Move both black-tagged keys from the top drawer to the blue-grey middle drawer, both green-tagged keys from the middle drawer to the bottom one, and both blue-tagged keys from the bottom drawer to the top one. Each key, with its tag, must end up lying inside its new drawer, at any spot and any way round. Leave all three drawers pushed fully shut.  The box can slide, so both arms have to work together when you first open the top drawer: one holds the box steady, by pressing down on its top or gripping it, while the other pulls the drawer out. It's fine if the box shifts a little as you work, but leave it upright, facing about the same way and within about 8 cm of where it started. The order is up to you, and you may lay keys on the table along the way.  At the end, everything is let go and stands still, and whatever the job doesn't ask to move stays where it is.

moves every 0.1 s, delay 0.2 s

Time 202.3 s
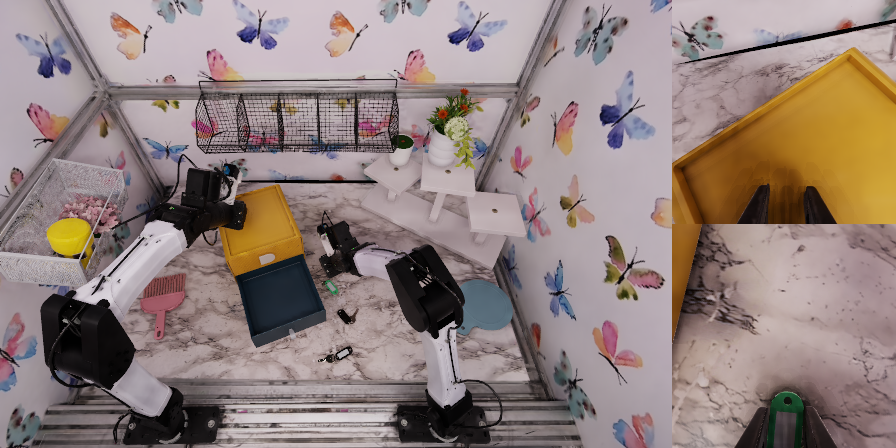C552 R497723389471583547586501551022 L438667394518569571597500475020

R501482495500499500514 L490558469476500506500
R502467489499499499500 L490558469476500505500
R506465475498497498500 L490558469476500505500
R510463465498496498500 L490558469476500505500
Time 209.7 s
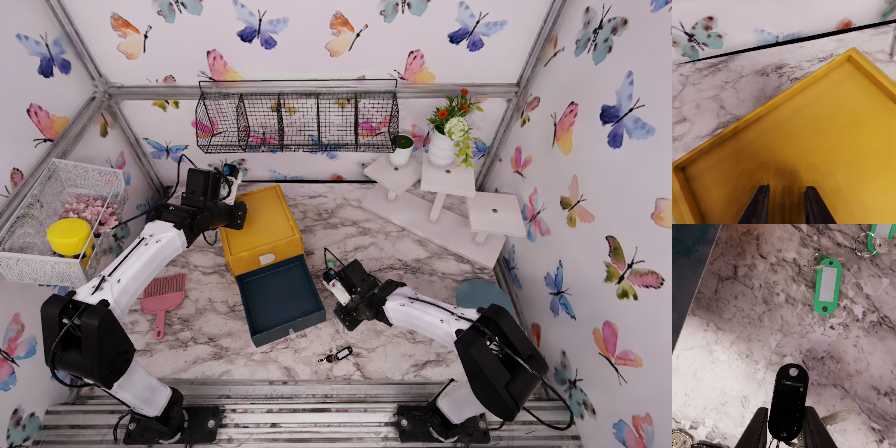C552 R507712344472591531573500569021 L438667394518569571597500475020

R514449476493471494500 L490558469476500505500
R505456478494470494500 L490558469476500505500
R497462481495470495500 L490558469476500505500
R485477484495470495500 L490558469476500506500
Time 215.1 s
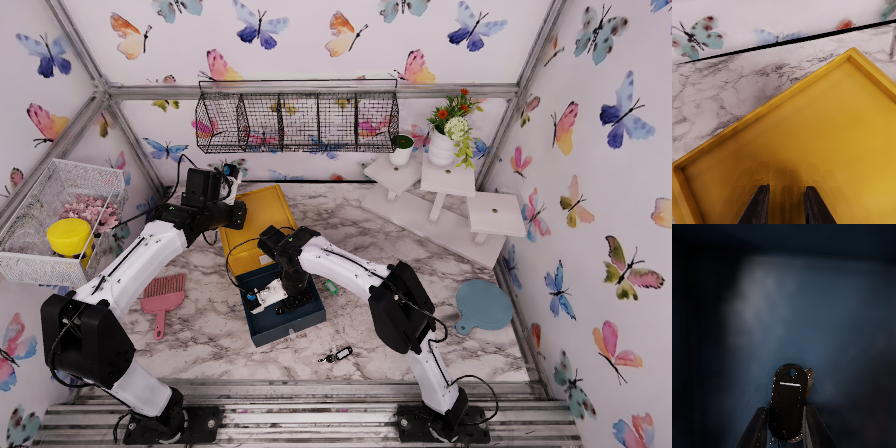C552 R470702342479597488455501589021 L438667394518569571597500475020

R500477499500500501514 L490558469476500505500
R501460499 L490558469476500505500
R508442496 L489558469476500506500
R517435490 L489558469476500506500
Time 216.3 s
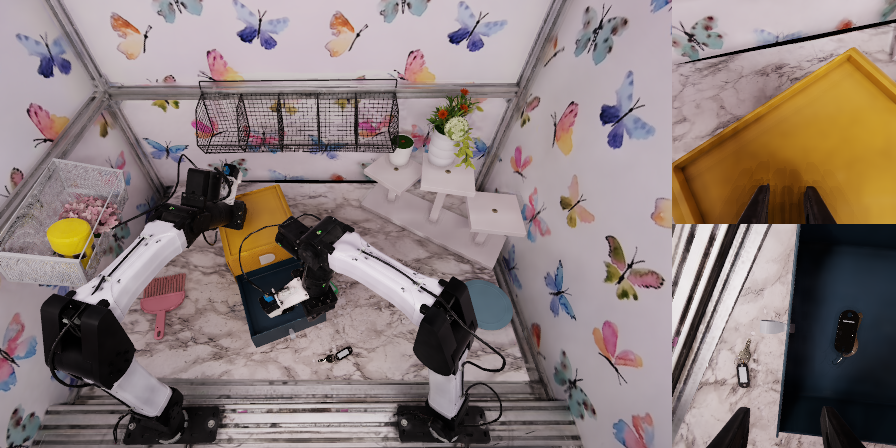C552 R486683330480597486455503589045 L438667394518569571597500475020

R524496492503502504500 L490558469476500505500
R525503491502502503500 L489558469476500506500
R533509487501503501500 L489558469476500506500
R525518492501503502500 L489558469476500506500
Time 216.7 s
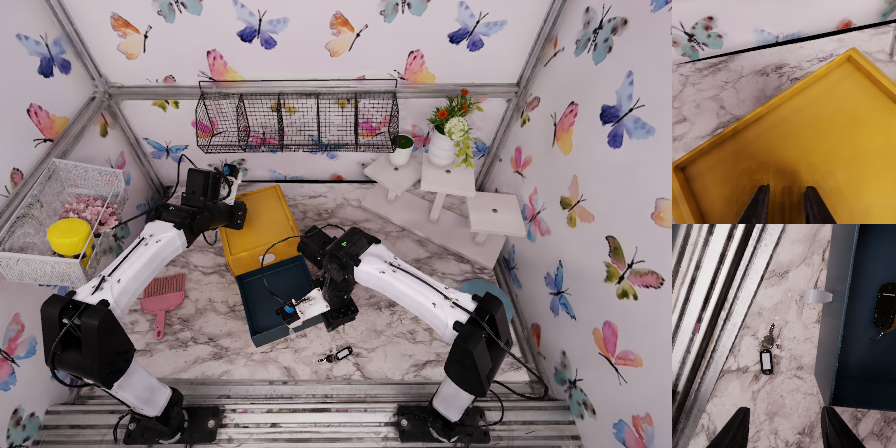C552 R496683324479597487456503590045 L438667394518569571597500475020

R514527497502502503500 L490558469476500505500
R506537502502502503500 L490558469476500505500
R500526507503502503500 L490558469476500505500
R495525511504502504500 L490558469476500506500
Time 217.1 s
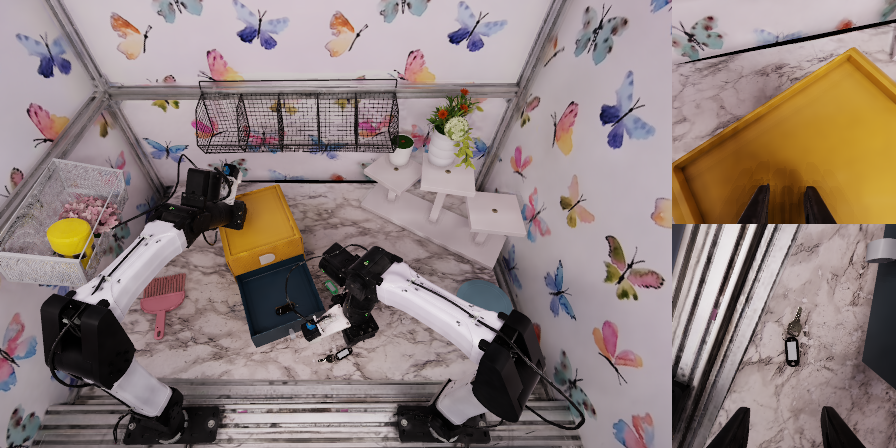C552 R506690318481597486458505591045 L438667394518569571597500475020

R492527513505502505500 L490558469476500506500
R495537510503503504500 L489558469476500506500
R496528510503503503500 L490558469476500505500
R494525512503503503500 L490558469476500505500
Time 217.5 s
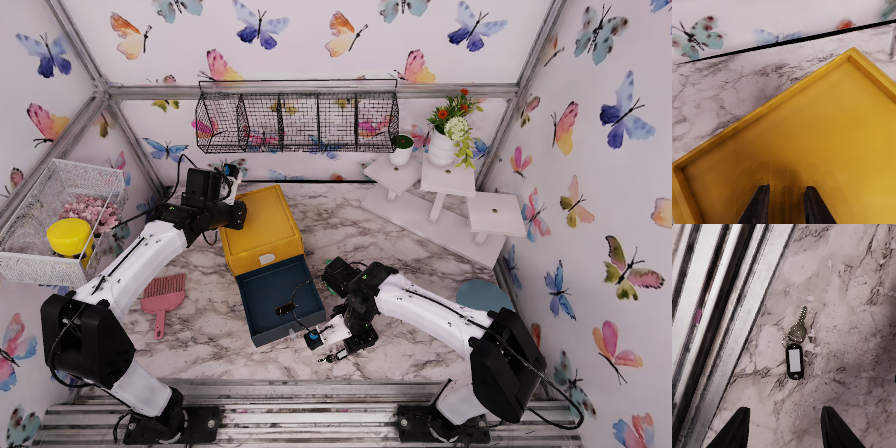C552 R507701317480597486458504591045 L438667394518569571597500475020

R492523513503503503500 L490558469476500505500
R495526510501503502500 L490558469476500506500
R496524509 L489558469476500506500
R496519509501503501500 L490558469476500505500
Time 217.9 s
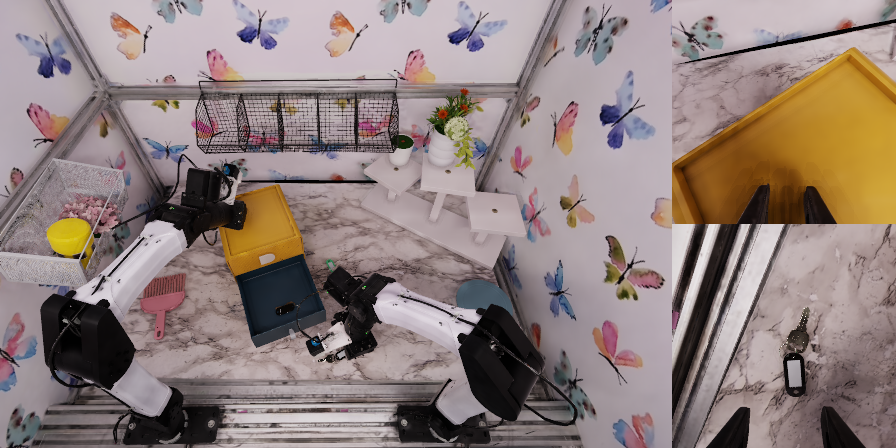C552 R506710318479597488458502591045 L438667394518569571597500475020

R496512509501502501500 L490558469476500505500
R497510508 L490558469476500505500
R498510507 L490558469476500506500
R499512505 L489558469476500506500
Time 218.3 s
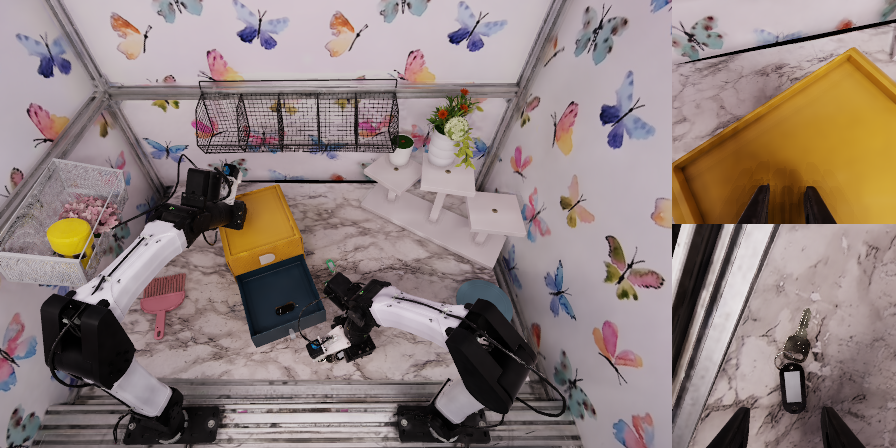C552 R506715318478597488459502591045 L438667394518569571597500475020

R500513505 L489558469476500506500
R500513505 L490558469476500505500
R500512505 L490558469476500505500
R500509505 L490558469476500505500
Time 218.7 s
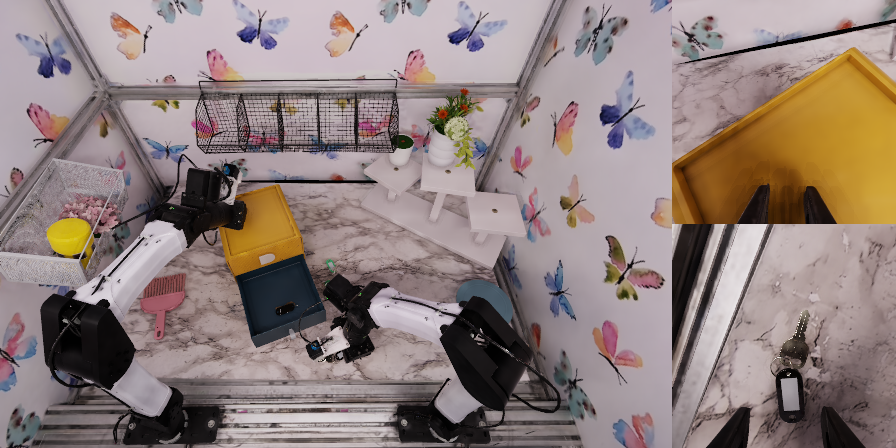C552 R505717319478597489459501591045 L438667394518569571597500475020

R500506505 L490558469476500506500
R500504505 L489558469476500506500
R501504504 L489558469476500506500
R501503504 L490558469476500505500
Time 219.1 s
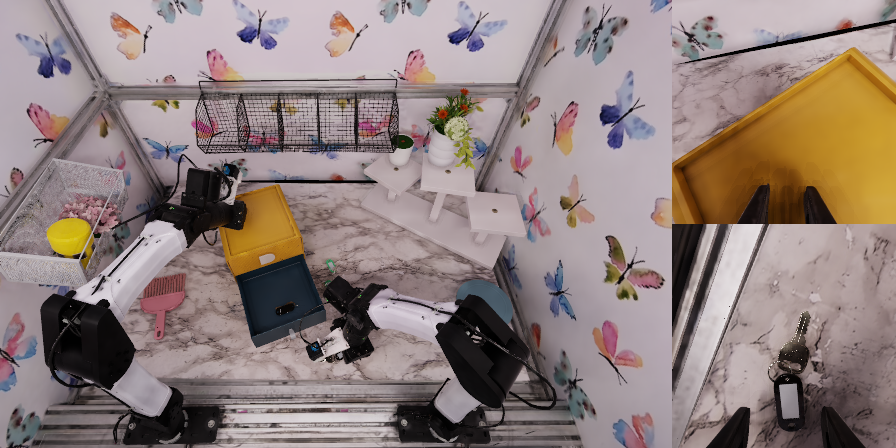C552 R505719319477597489459501591045 L438667394518569571597500475020

R500501503 L490558469476500505500
L490558469476500505500
L490558469476500506500
L489558469476500506500
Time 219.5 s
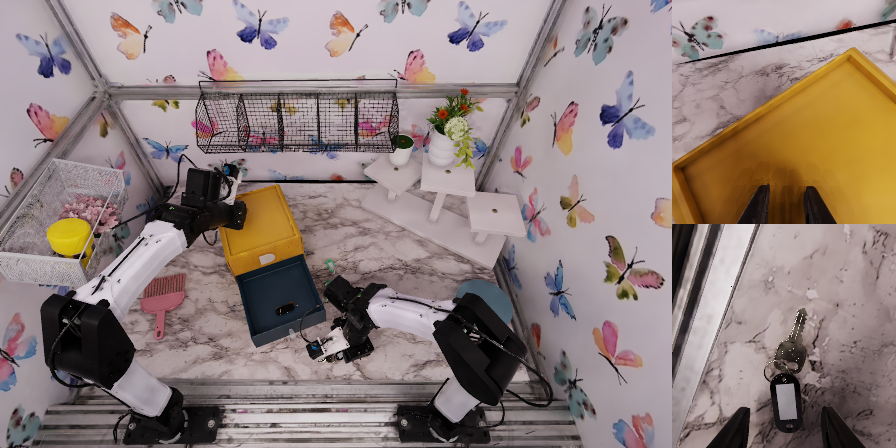C552 R505720319478597489460502591045 L438667394518569571597500475020

L489558469476500506500
L490558469476500505500
L490558469476500505500
R499499502 L490558469476500505500
R499499501 L490558469476500506500
R499499501 L489558469476500506500
R499499501 L489558469476500506500
R499499501 L490558469476500505500
R499499501 L490558469476500505500
R499499501 L490558469476500505500
R499499501 L490558469476500506500
R499499501 L489558469476500506500
R498499501 L490558469476500505500
R499499501 L490558469476500505500
L490558469476500505500
R501507500500500501495 L490558469476500506500
R502514500500500501495 L489558469476500506500
R503516499500500500495 L489558469476500506500
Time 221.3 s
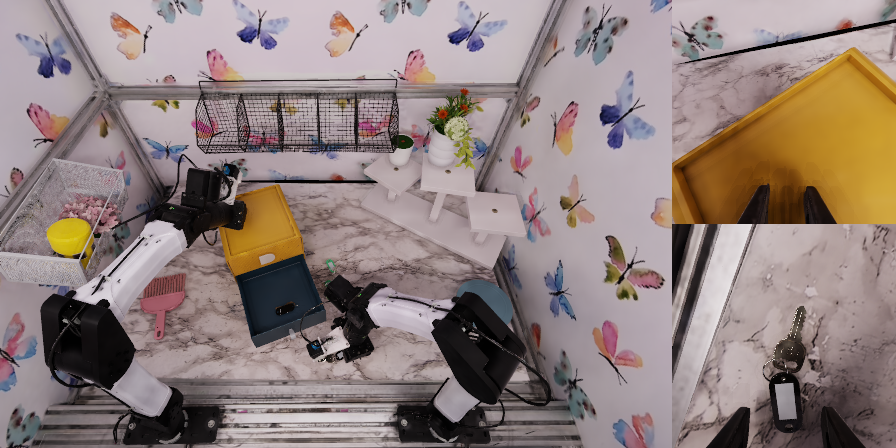C552 R506720320478597489460502592044 L438667394518569571597500475020

R504516496499500499495 L490558469476500505500
R503510496500499500495 L490558469476500505500
R502506497500499500495 L490558469476500505500
R503504496499500499495 L490558469476500506500
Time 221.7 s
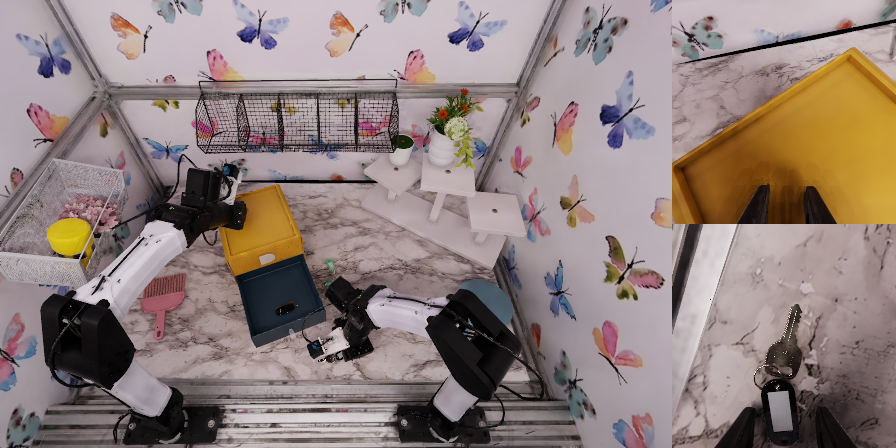C552 R505723321477597489461501592037 L438667394518569571597500475020

R504502495499499499495 L489558469476500506500
R504502495499499499495 L490558469476500505500
R504502495499499499495 L490558469476500505500
R504502495499500499495 L490558469476500505500
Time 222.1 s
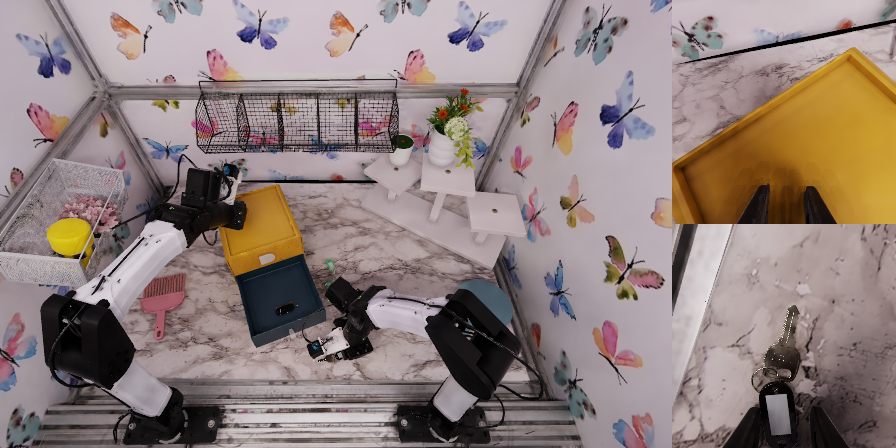C552 R505724321476597490461500592030 L438667394518569571597500475020

R504502495499499499495 L490558469476500506500
R504502495499499499495 L489558469476500506500
R504502495499499499495 L489558469476500506500
R504502495499499499495 L490558469476500505500
